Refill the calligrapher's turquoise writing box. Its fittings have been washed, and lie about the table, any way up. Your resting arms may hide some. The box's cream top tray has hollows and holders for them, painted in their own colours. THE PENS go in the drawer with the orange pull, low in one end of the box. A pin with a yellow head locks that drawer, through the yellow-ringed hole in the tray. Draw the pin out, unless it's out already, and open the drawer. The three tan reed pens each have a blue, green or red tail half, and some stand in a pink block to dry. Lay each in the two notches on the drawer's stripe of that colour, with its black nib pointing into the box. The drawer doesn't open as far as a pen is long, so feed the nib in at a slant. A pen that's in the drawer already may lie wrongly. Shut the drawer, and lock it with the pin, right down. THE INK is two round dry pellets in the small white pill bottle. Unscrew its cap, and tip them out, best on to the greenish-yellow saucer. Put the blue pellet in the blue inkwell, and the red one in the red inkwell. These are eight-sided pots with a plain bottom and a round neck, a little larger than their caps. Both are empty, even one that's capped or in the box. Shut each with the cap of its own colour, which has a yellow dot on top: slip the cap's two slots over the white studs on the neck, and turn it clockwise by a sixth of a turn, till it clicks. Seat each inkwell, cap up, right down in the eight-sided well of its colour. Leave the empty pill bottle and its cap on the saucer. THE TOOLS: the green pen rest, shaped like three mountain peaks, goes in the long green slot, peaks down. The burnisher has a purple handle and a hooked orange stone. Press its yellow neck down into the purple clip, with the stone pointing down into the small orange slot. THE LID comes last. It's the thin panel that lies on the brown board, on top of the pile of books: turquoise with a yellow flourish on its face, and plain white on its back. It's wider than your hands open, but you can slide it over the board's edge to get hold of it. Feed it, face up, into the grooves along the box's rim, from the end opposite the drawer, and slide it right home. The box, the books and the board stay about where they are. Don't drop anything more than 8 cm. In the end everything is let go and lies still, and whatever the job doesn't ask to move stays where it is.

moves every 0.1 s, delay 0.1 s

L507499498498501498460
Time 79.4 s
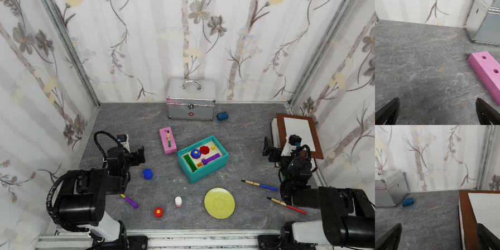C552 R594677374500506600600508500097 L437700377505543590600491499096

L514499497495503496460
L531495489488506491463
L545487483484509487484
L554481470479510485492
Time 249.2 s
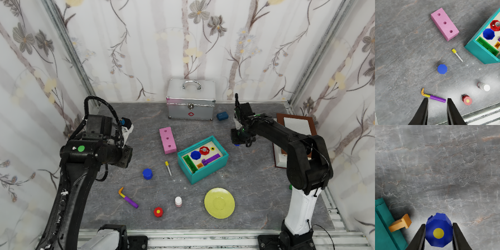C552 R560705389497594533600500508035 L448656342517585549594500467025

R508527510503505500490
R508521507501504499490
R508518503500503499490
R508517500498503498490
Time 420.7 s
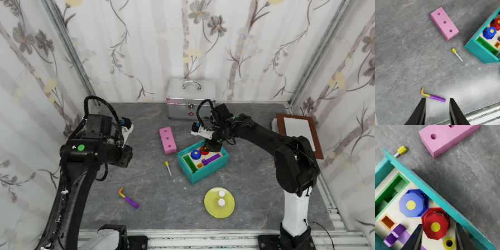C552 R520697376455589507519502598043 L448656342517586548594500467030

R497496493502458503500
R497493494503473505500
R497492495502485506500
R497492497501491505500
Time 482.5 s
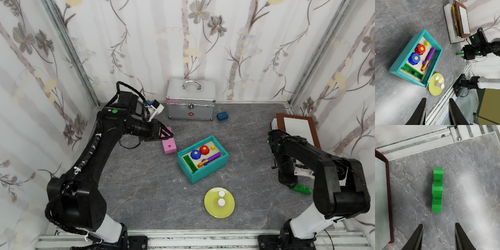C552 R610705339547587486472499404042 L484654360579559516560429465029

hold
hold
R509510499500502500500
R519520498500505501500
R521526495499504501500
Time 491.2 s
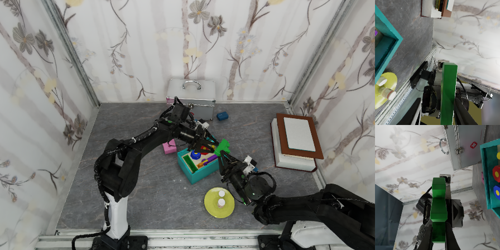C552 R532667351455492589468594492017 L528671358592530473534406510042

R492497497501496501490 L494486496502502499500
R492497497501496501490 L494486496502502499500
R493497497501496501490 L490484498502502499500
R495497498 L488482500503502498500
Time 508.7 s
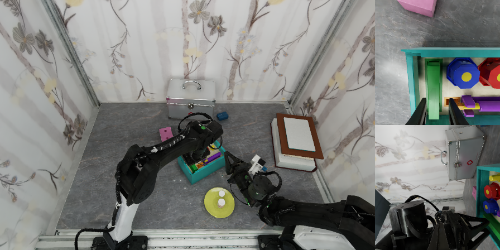C552 R540666356467502594498600497000 L506692358490597521587499550029

R535520560488511438500 L495467491
R547521552481508437500 L495478492
R556521547477506438500 L496484493
R568519536471503440500 L498487495
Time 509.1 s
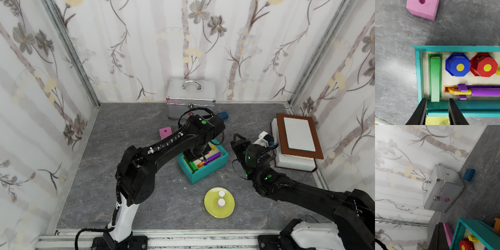C552 R554667377491525596550585483000 L505687357488597519586501550029

R575519528466500441500 L499488496
R581517515460497445500 L500488497
R584515504457495450500 L501488498
R584514494453492455500 L501488498
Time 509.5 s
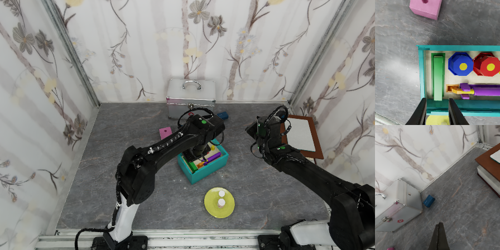C552 R581667388519550585582540458000 L505687356487597519586502550029

R582513489450490460500 L501490499
R578516493446487464500 L500493499
R575518498443485467500 L499497500
R575526499440482472500
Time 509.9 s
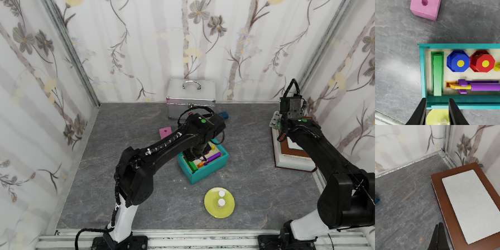C552 R609668392539572558589487456000 L505684356488597520587500550029

R577530495438481475500
R572531485441481481500
R565528478445482486500
R545521474456485491500
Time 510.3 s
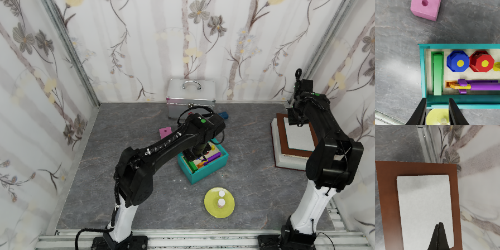C552 R633678396550584523587453486000 L505684356488597520587500550029

R530513476466488495500
R513506478478492497500
R505501485486495498500
R501499489491497499500
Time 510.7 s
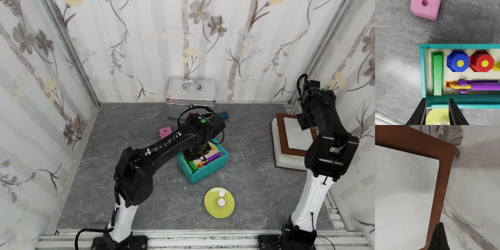C552 R641682392552585507585448506000 L505684356488597520587500550029

R501499492494499499500
R501498494496500499500
R501499495496501499500
R501499496
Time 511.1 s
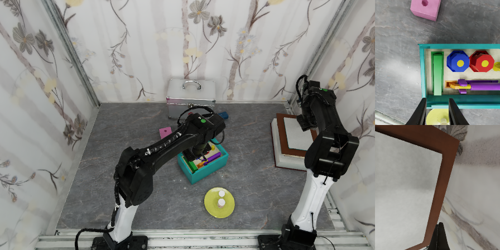C552 R641681390552585505585448509000 L505684356488597520587500550029

R501500497
R500502497
R499502498
hold
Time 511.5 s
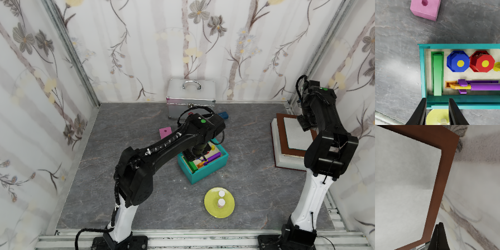C552 R641681389553585502585448510000 L505684356488597520587500550029

hold
hold
hold
hold
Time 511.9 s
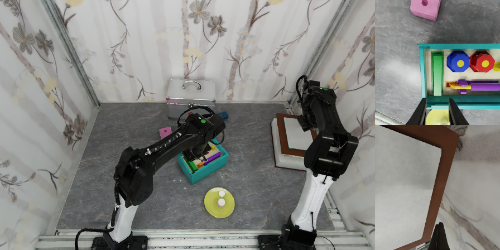C552 R641681389553585502585448509000 L505684356488597520587500550029

hold
R507510500501500500500
R515518500502500500500
R521526497
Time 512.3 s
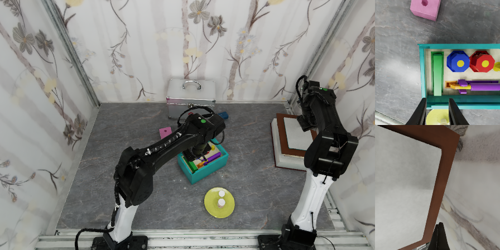C552 R642684389552585501585448509000 L505684356488597520587500550029

R525524497502500500500
R519515501504499500500
R511508506505498500500
R503507507504498500500
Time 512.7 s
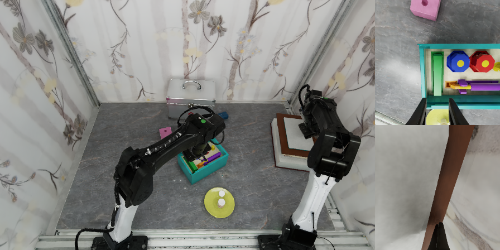C552 R648693386553585499585448508000 L505684356488597520587500550029

R500508505503498501500
R492506506503498501500
R484505508503497501500
R478505509503498502500
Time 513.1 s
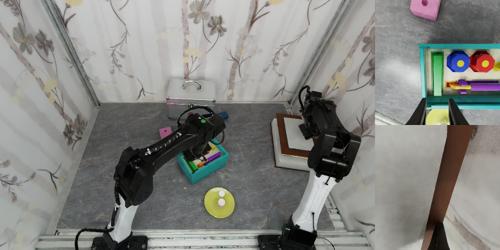C552 R649693387555583499583445509000 L505684356488597520587500550029

R472505510504498504500
R466504510504497505500
R465504509503497506500
R465504508502497506500
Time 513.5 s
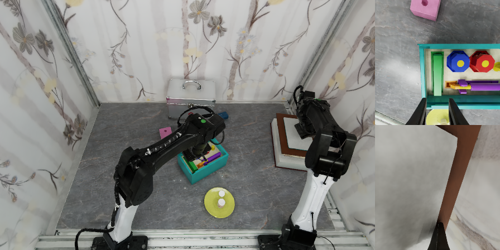C552 R644693389558581500581442508000 L505684356488597520587500550029

R466504507502498507500
R471504504501498507500
R476504502501499507500
R478504502500499507500
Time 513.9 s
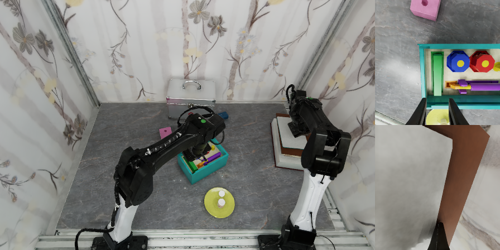C552 R638693391558582502581442507000 L505684356488597520587500550029

R477504502500498507500
R476504502500498506500
R480505502499498506500
R485503501499498506500
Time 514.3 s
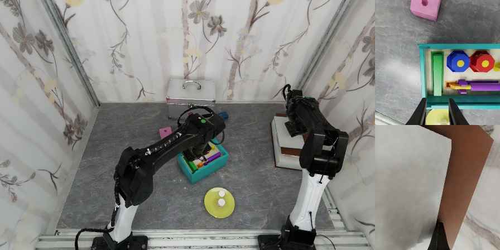C552 R634693392557582503582443507000 L505684356488597520587500550029

R489502500499498506500
R491501499499499505500
R492501499499499505500
R492500499500499505500
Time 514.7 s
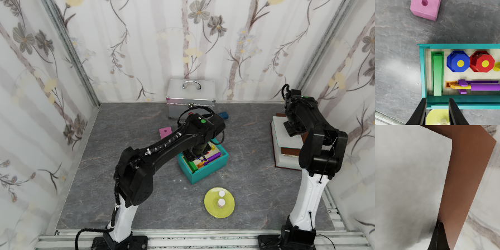C552 R633693391556583503583444507000 L505684356488597520587500550029

R492501500500499504500
R493501500500499504500
R493501500500499504500
R493501500500498504500
R493500500500498504500
R494500500500499503500
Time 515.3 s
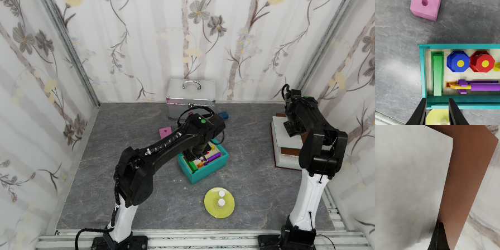C552 R633693391555583502583445507000 L505684356488597520587500550029

R494500500500499503500
R495500500500499503500
R496500500
R496500500
R497500500
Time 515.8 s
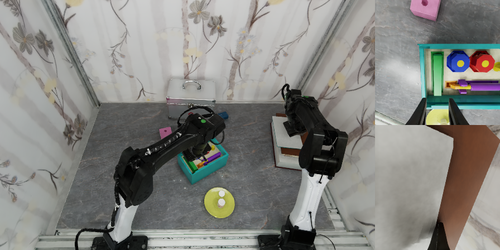C552 R632693391554584502584446507000 L505684356488597520587500550029

R497500500
R497500500
R497500500
R498500500
R498500500
R498500500
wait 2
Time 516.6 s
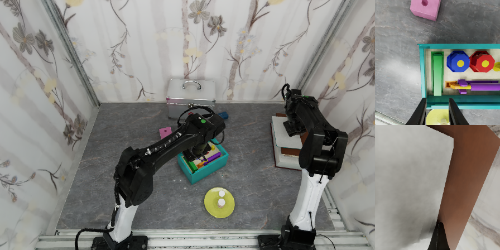C552 R632693391553585503585447507000 L505684356488597520587500550029

hold
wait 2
R505499499
R509497499
R513493498
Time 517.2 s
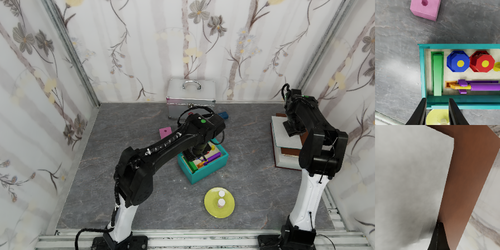C552 R632693391553585503585447508000 L505684356488597520587500550029

R516488497
R518480497
R519473497501502497500
R520472500502502494500
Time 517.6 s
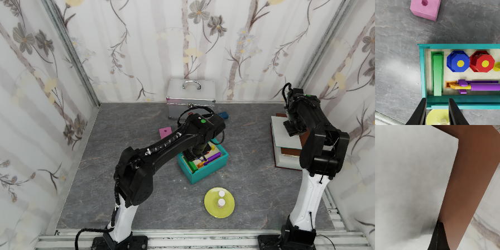C552 R630692391547588503588453512000 L505684356488597520587500550029

R521475501502502491500
R521476506503499487540
R520474512504496484540
R516468529508490474535
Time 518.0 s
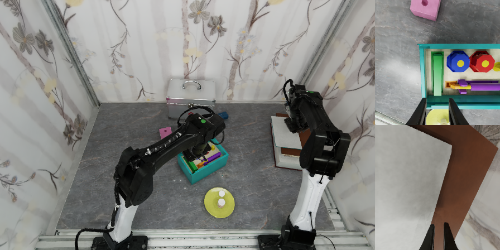C552 R630689392547588504587453515038 L505684356488597520587500550029

R509463544513483465510
R498457552517480456505
R493451551520481451500
R489440543524487449500
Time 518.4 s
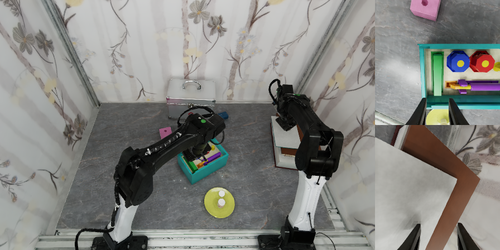C552 R621688403563574525566433534048 L505684356488597520587500550029

R488431533527493449500
R484425514529501452500
R481422498530507456500
R482430483530513464500
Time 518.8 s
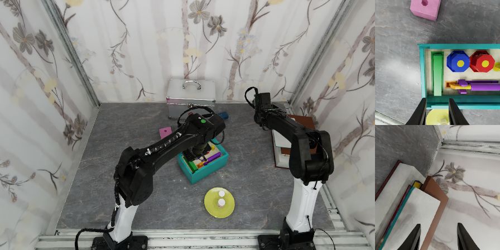C552 R607681410577540549526409534048 L505684356488597520587500550029

R483438473530517471500
R490462478528517480500
R494483485526515488500
R502506494522513493500
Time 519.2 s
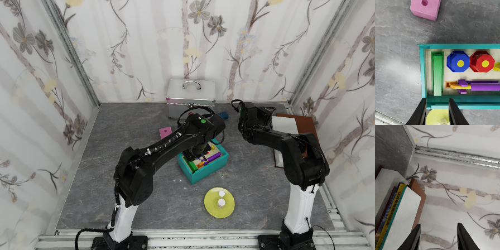C552 R596674408582512557502401517048 L505684356488597520587500550029

R506529498517510496500
R511533495513510498500
R514526491512510500500
R515510489513510502500
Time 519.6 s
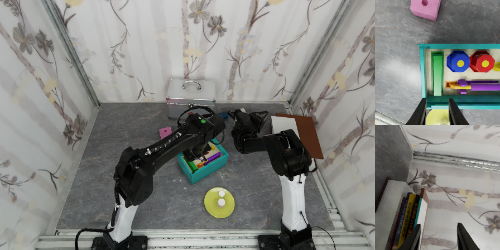C552 R593687411581504558496401513048 L505684356488597520587500550029

R515502488513510503500
R515500488511510503500
R515501487509511503500
R516502487507511502500
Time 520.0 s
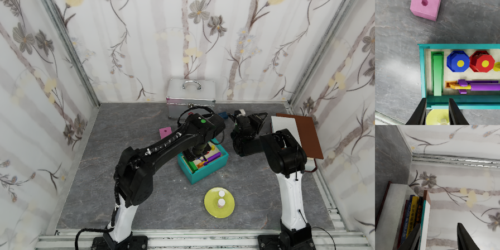C552 R593687411581502558497400507048 L505684356488597520587500550029

R516502487506511502500
R516502487506511502500
R516503487506511502500
R515502488505510502500
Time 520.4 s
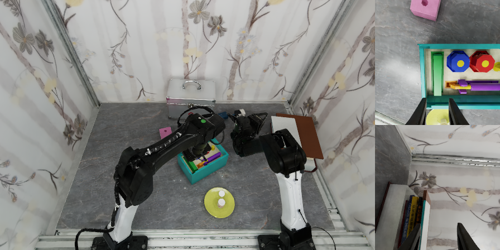C552 R594688410582501557498400506048 L505684356488597520587500550029

R513501489504509502500
R510498492504507501500
R507497495503505501500
R504499497
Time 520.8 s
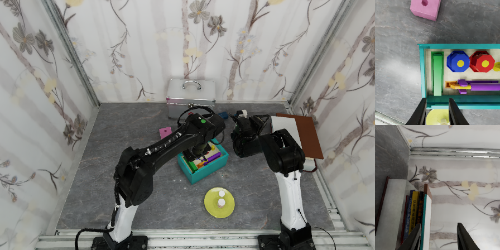C552 R596688408586500551499400502048 L505684356488597520587500550029

hold
hold
hold
R499500502
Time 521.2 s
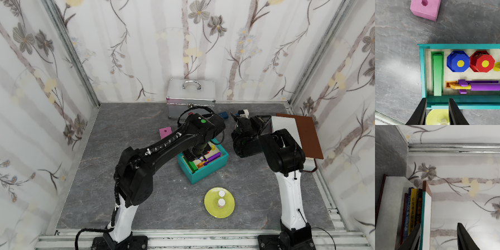C552 R597689407587500550499400502048 L505684356488597520587500550029

hold
R499500502
hold
R502505503501500500500
R504509504
R505511505502501500500
R504508506
R502503506504500500500
R501501506504500500500
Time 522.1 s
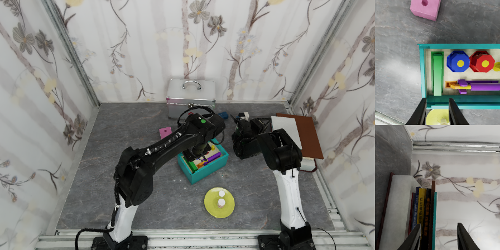C552 R598693408587500549499400503048 L505684356488597520587500550029

R501502505
R502503505
R502500505
R501498505
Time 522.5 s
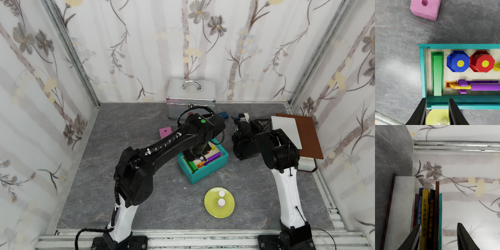C552 R599696408588500548499400502048 L505684356488597520587500550029

R499495505
R499495504
R498496504
R498496504
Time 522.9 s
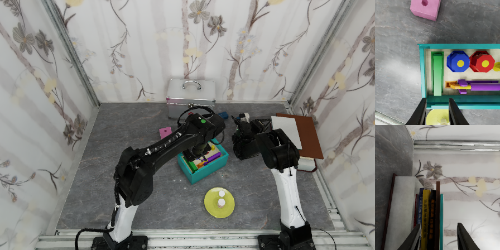C552 R599695408588500548499400501048 L505684356488597520587500550029

R499497504
R499498502
hold
hold
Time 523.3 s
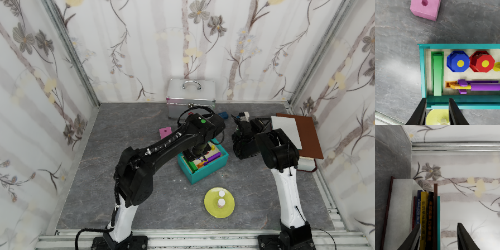C552 R599694409587499549499400500048 L505684356488597520587500550029

R510501507499500499500
R520501514
R528501517
R531500515
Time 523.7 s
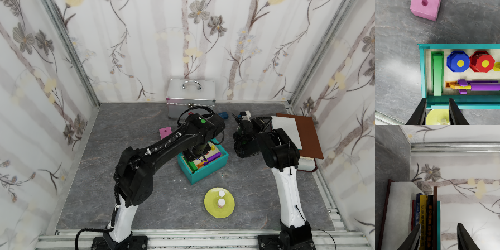C552 R606694413588498548499400498048 L505684356488597520587500550029

R521501511
R510502509498498500500
R502503506
R498503504
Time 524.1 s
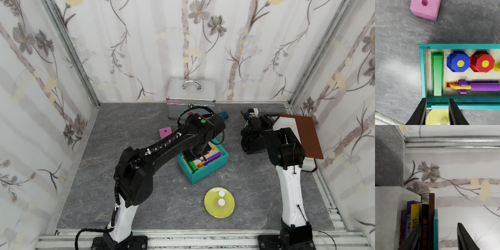C552 R611694415588498547498400499048 L505684356488597520587500550029

R497504503
R497503502
R498503501
R498503501
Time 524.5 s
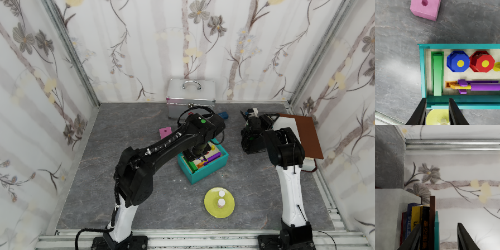C552 R611694415588498548498400500048 L505684356488597520587500550029

R498502501
R498501501
R499501500
hold
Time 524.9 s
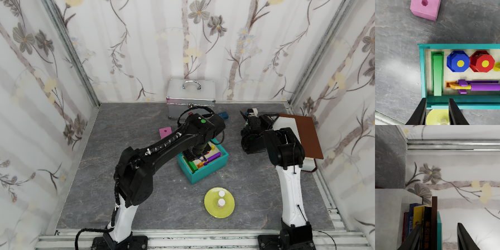C552 R611695416588499548498400500048 L505684356488597520587500550029

R499500500500500500460
R499500500500500500460
R499500500500500500470
R499497500501500500487
